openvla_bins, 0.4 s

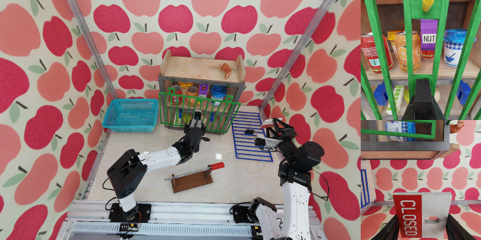R 406 21 655, -16 -78 60, -1 -61 -79, 61. L 81 -11 779, 14 -74 65, 99 15 -5, 17. Camera 867, 0 -62 -78

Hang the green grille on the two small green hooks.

128 128 128 128 128 128 56 128 128 128 128 127 128 0
